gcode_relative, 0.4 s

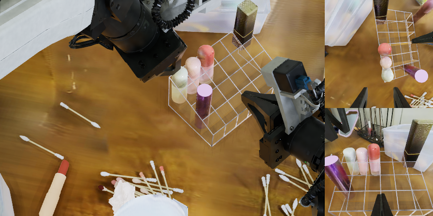R 449 -50 47, 55 80 -24, 82 -57 1, 1. L 443 70 116, 33 -29 -90, -69 -73 -2, 37. Camera -14 -44 765, 50 13 -86, 25 -97 0

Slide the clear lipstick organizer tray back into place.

T1 G91 G1 X-2.7 Y6.0 Z0.0 A0.0 B-0.2 C-1.6 S0.0
T2 G91 G1 X0.0 Y0.0 Z0.0 A0.0 B0.0 C0.0 S37.4
